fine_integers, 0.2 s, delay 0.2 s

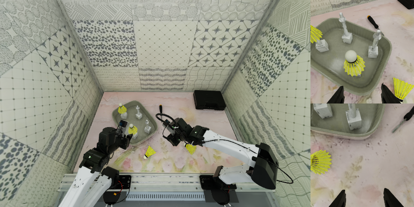R 229 -35 134, 37 40 -84, 74 -67 1, 51. L 212 222 198, 73 -33 -59, -41 -91 0, 50. Camera -108 56 863, 64 1 -77, 0 -100 -1
22864,-3483,13410,-25690,-11434,-7724,5128,21235,22171,19844,25899,-5495,13054,4998

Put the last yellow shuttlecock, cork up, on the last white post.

21745,-10678,10993,-28039,-12553,-2163,4996,13938,17192,13165,25687,-8579,10055,4978
